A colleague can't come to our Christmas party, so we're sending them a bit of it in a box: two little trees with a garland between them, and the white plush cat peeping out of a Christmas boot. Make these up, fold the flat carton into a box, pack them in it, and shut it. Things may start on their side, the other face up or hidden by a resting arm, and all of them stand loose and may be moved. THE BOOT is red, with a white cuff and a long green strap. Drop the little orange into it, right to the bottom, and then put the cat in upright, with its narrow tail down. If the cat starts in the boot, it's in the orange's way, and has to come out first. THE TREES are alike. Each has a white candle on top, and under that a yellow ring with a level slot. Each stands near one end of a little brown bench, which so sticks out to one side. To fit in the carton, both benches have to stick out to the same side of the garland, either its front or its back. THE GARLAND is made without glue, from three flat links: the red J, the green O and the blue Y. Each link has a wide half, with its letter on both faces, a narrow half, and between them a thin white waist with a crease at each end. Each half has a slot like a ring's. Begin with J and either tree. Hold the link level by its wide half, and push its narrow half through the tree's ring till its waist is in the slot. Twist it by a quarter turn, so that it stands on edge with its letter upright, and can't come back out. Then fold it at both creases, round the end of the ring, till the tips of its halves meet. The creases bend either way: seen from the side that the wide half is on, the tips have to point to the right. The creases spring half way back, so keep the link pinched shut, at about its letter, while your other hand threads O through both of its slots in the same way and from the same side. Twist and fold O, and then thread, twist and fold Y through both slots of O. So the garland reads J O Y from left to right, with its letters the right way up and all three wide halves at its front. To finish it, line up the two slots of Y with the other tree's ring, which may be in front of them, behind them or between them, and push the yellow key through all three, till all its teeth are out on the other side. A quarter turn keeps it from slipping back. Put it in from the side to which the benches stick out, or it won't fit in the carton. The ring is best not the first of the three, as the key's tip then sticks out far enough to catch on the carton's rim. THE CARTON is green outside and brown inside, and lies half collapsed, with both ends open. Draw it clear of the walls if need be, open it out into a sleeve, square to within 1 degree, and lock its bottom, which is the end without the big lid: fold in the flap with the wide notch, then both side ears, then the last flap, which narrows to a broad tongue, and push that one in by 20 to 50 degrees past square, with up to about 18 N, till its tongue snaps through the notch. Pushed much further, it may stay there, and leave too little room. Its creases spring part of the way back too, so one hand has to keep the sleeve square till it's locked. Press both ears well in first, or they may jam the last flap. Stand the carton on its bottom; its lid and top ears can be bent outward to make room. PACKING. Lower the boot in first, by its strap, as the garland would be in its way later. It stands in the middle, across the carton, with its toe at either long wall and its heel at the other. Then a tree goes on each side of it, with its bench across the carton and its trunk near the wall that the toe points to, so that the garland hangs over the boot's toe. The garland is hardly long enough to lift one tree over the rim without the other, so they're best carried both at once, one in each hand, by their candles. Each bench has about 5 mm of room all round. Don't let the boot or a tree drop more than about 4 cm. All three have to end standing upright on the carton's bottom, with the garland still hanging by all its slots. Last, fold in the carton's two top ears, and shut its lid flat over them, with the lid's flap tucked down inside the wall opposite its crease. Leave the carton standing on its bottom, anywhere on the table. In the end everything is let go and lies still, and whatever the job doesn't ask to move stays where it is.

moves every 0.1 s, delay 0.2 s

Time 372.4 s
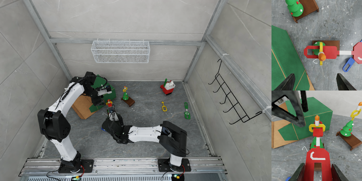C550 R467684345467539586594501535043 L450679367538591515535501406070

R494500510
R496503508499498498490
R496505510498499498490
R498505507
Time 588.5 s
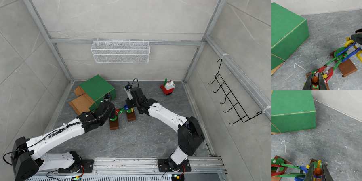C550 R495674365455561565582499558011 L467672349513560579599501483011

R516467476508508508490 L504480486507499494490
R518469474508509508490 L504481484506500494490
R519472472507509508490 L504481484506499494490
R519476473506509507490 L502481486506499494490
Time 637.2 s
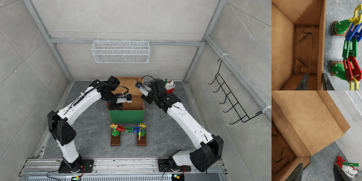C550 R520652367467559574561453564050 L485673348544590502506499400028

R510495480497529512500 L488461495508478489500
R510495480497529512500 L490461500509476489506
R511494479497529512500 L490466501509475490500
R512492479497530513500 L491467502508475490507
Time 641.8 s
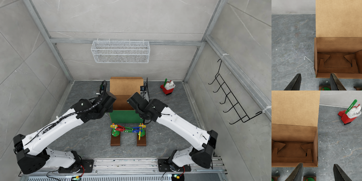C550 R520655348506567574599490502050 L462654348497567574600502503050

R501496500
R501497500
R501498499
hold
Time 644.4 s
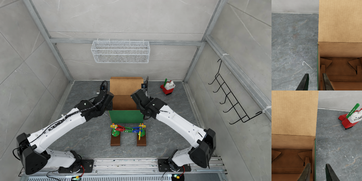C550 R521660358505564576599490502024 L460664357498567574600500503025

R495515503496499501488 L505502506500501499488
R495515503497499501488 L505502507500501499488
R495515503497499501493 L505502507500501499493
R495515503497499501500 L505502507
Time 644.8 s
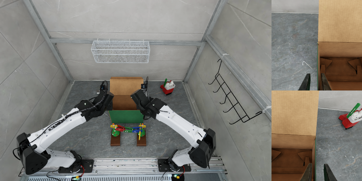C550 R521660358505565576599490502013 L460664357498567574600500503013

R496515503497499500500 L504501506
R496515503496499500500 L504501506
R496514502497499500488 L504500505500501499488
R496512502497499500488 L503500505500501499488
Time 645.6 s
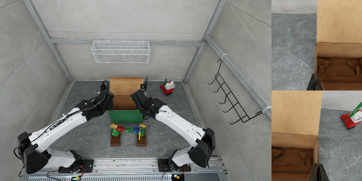C550 R520661358504565576599491503002 L461664357498567574600499503002

R500511501 L501501504
R500511501 L501501503
R500511501 L501501503
R500511501 L501501503
R500510501 L501501503
R500510501 L501501503
R500510501 L501501503
R500510501 L502501502
R500510501 L501500502
R502510501497500507498 L499501501500500492499
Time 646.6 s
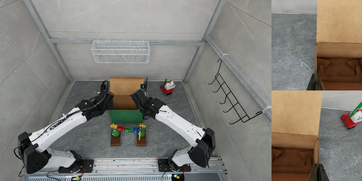C550 R520661358503565576600491503002 L461664358499567574600500502002

R505511501497500515498 L497501501500500484499
R507511499497499522498 L496502500500501477499
R507511498497499525498 L495502498500501474499
R506512498496498524498 L496503498500501474499
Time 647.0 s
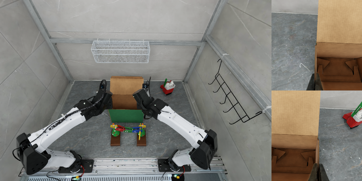C550 R522661359495565576600505503002 L459664359506566575599489502002

R505513499496498524498 L497503497500500474499
R505513499496498524498 L497504497500500474499
R504513498496497525498 L498504497500501474499
R504514498496497525498 L498504498500501473499
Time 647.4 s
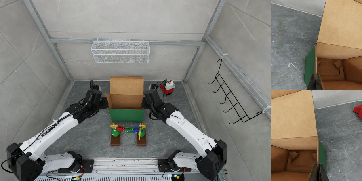C550 R525662359477561576595532503002 L457665359523562575593464502002

R503514498496497525498 L499505498500501474499
R502514497497497524498 L500505498500502474499
R501514497497497524498 L501505498500502474499
R500514497497497525498 L501505498500502473499
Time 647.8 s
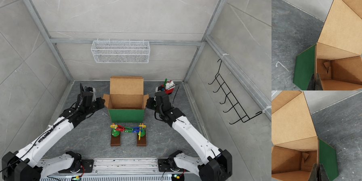C550 R528663359460552576582558503002 L455666359538554575581441502002

R499514497497497525498 L502506497500502473499
R498514497497496525498 L502506497500502473499
R498514497497496525498 L503506497500502473499
R497513497497496525498 L504506498500502473499
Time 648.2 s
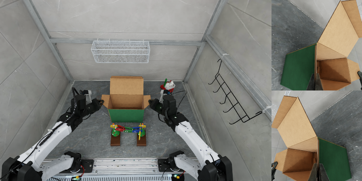C550 R531665360448539576562578503002 L453668359550542576563422501002

R496513496498496525498 L504506497500502473499
R495512496498496522498 L505505497500502476499
R495510497498497519498 L506504497500503480499
R494507497498497509498 L506502498500502489499
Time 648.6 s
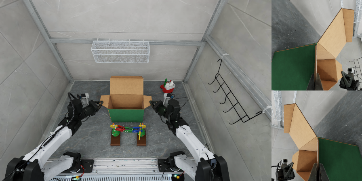C550 R532668360439524575539592502002 L451670359559527576541409501002

R493504497498497501498 L506500497500502497499
R492501496498497491498 L507497496499501506499
R492500496498497485498 L507495496499501512499
R492500495498497486514 L507496496499501511515
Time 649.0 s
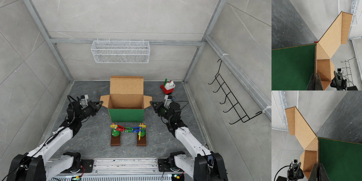C550 R533669360437520575532595502002 L451670360561523576535406501002

R493502494498497490514 L506498495499501507515
R494503494498497494511 L505498495500501503512
R497495497501498496500 L504495496
R497494497501498497500 L504493497
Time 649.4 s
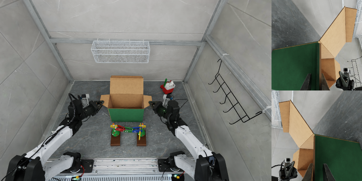C550 R531670360438528574541591500015 L452671360559530575543410502016

R497494497501498497500 L504493497
R497494497501499498516 L504493497501501500516
R497494497501499498516 L504493496501501500516
R496492498502498498509 L504491497502501500509
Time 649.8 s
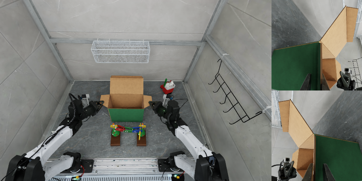C550 R531671360439529573542591500022 L452671360558531575544410503023

R496489499503498499500 L504490497503501500500
R496489498503498499500 L504489497503501500500
R496489498503498499500 L504489497503502500500
R503486490503498499500 L498485488503502499500
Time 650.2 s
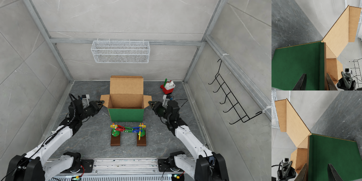C550 R532672359439530573543591499031 L452672359558532575544410504032

R509483482503498499500 L492481481504502499500
R512482478503498499500 L489479476504502499500
R508485482503497499500 L492486481503502499500
R504491483501496499500 L496495482
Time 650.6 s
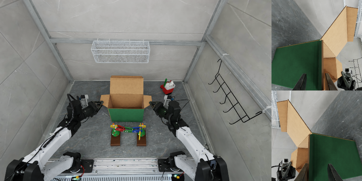C550 R535669357440529575543590499031 L449668356557529577544410501032

R502495484500496499500 L498501483498503500500
R503492483501496499500 L496500483498503500500
R502489484503496499500 L497498483
R501490486503496499500 L498499485499503500500
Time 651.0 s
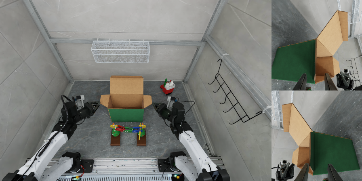C550 R538668353441530575543590498031 L446666353557529577544410501032

R500491487502496499500 L499499486499503500500
R501491488502496499500 L499498486
R501490488502496499500 L498497486
R499490490503496499500 L500496488501503499500
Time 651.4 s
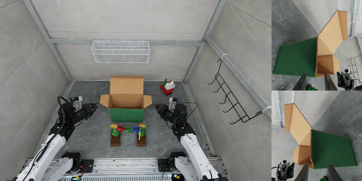C550 R540667351441530575543590497031 L445666350557531576545411502032

R497489492504495500500 L502497491501503499500
R495489494504495500500 L504498493501503499500
R496489495504496500500 L504498494
R495489495504496499500 L504498495
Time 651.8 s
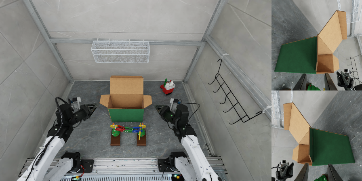C550 R541667349440531574543590497031 L444665349557530576544410502032

R495489495504497499500 L503498495
R496489495504497499500 L503498495
R496488496505497499500 L503498495
R497488496505497499500 L503498495
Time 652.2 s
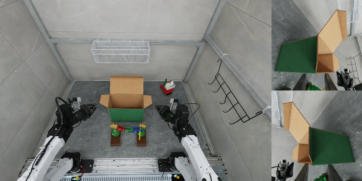C550 R541668349440531574543590497031 L444665349558530576544410502032

R496488496505497499500 L503498495
R495488496505497500500 L503499495
R496488496505497500500 L502500496
R496488496505497500500 L502501498
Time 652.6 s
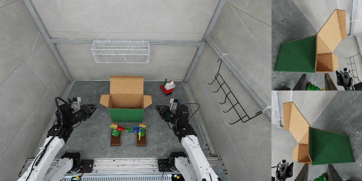C550 R541668349440531574543590497031 L444665348559529576544410501032

R496488496505497500500 L502501499
R495488496505497500500 L502501499
R495488496505497500500 L501501499
R496489497504497500500 L501501499
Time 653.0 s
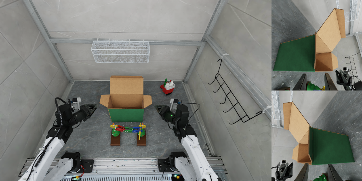C550 R541667349440531574543590497031 L444665348559529575544410500032

R497491498503497499500 L501501499
R497491498503497499500
R496491498503497499500
R496491498503498500500
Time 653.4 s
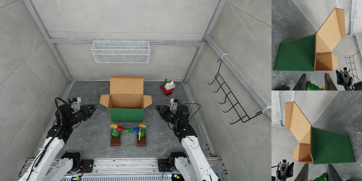C550 R540667348440530574543590498031 L444665347559529575544410500032

R497491498503498500500
R497491499503498500500
R498491499503498500500
R497491498503498500500
R497491498503498500500
R504492511505496494500
R512493524507495488500
R512491526509494487500
R513488530511492484500
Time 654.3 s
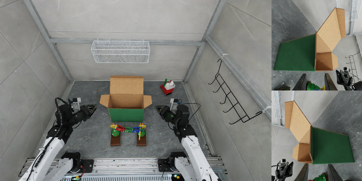C550 R542668351440532574547588499031 L444665347559529575544410501032

R512485530513491482500
R511480528514491484500
R512483530513491483500
R514488530512491482500
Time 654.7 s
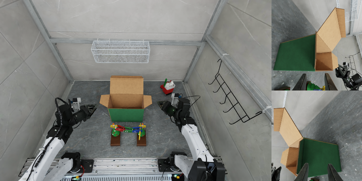C550 R548670362443538573559581504031 L444665347559529575544410501032

R512488527511492485500
R513489529511492483500
R514489531511491482500
R512488529510492484500
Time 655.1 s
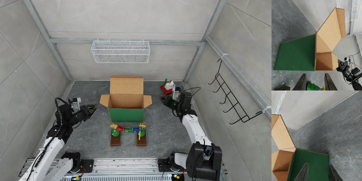C550 R553670370445542572570570512031 L444665347559529575544410501032

R514489531510492483500
R515491531510492482500
R514491529509493484500
R516493531509493483500
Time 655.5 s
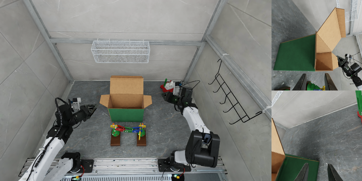C550 R558670380447545572579558521031 L444665347559529575544410501032

R518494533509493481500
R516493530508494483500
R518494531509495482500
R519495532508495481500
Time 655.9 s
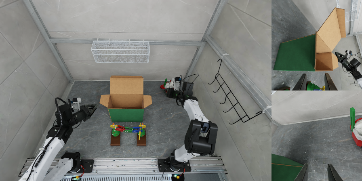C550 R563670391450548572585543530031 L444665347559529575544410501032

R517494530508495484500
R518495531507495483500
R517496528507495484500
R517496529507495484500
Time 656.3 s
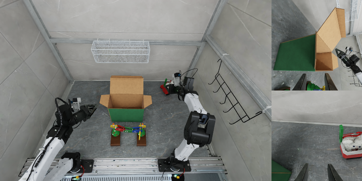C550 R568671400455550574589528536031 L444665347559529575544410501032

R512496520505497488500
R510496517504497489505
R508495515503497491505
R509494517504497491500
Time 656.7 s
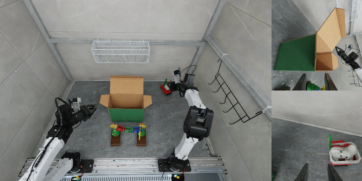C550 R572672407459552574590515540033 L444665347559529575544410501032

R508495515503498492500
R507497512502498493500
R506496511502498494500
R506495511503499495500
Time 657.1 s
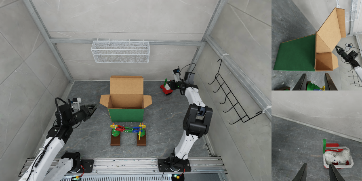C550 R575672411461553575590507542035 L444665347559529575544410501032

R506495511502499495500
R506495510502499495500
R504494509502499496500
R503495505
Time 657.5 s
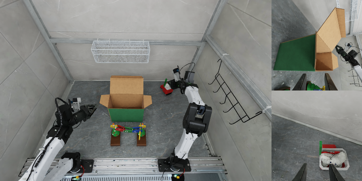C550 R576672413462554575590503543035 L444665347559529575544410501032

R502495504
R501495504
R501495504
R501495504
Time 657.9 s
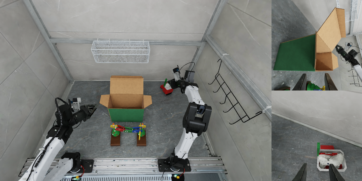C550 R576672414463554576590501544035 L444665347559529575544410501032

R501495504
R501495504
R501495503
R500497501
hold
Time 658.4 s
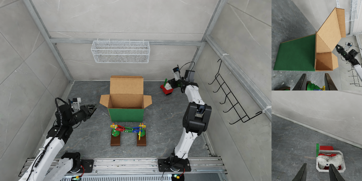C550 R577671415463553576590500544035 L444665347559529575544410501032

hold
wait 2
R496505507
R493509513
R490513518500501500500
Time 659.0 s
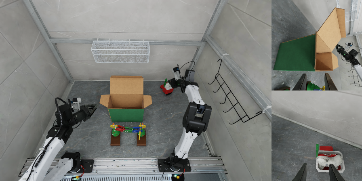C550 R577671415463554576590500544035 L444665347559529575544410501032

R488512519
R488506517
R490500516504501501500
R493497515504502501500
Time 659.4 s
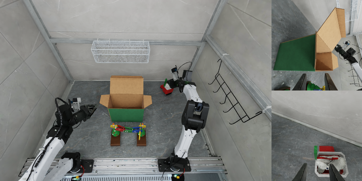C550 R575677419464556574590501544035 L444665347559529575544410501032

R493497514504502501500
R493498512503501501500
R493498511503501501490
R493498511503501501490
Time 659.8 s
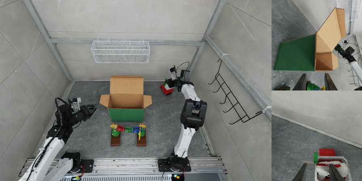C550 R574679422465556575591500542035 L444665347559529575544410501032

R493499512503501501494
R492498511
R493497509503500501491
R495495506503500501491
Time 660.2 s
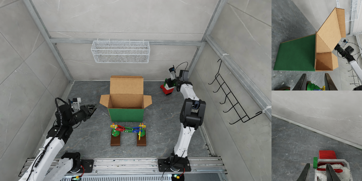C550 R573680424465555576591500542026 L444665347559529575544410501032

R496494505503500501495
R496494505
R496494505
R496494505
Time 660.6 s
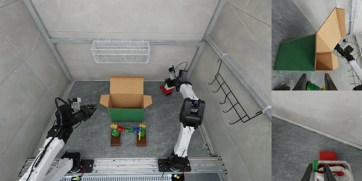C550 R573680424465555576591500542018 L444665347559529575544410501032

R496495505502500501492
R496495504502500501492
R495496504502500501495
R495497503
R495497503
